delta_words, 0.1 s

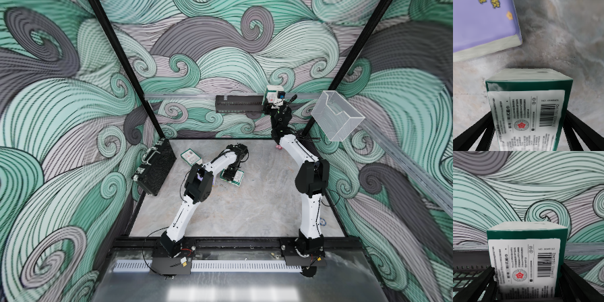R 268 386 720, 2 -27 96, 100 0 -2, 80. L 28 754 448, -9 99 10, 37 -6 93, 92. Camera 802, 0 76 65, 100 0 0

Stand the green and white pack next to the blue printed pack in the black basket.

R down 6 near 4 tipnear 3 tipright 1 close 40 L tipaway 0 open 1
